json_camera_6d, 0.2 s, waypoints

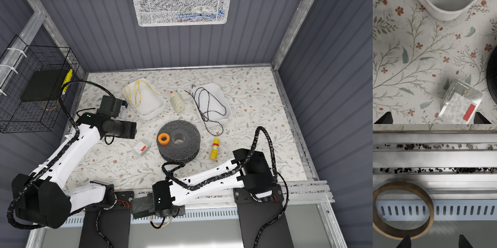R -54 311 740, 2 47 88, 100 -5 1, 44. L -254 29 846, 10 13 99, 99 9 -11, 76. Camera 871, -1 -51 -86
{"right": {"position": [-0.054, 0.311, 0.740], "rotation": [-0.050, -0.879, 0.473, 0.999, -0.053, 0.007], "gripper": 0.044}, "left": {"position": [-0.254, 0.029, 0.846], "rotation": [0.102, -0.988, 0.119, 0.990, 0.088, -0.112], "gripper": 0.076}}

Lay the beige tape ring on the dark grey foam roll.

{"right": {"position": [-0.058, 0.321, 0.733], "rotation": [-0.047, -0.854, 0.518, 0.999, -0.041, 0.022], "gripper": 0.043}, "left": {"position": [-0.253, 0.027, 0.844], "rotation": [0.100, -0.989, 0.112, 0.990, 0.087, -0.115], "gripper": 0.076}}
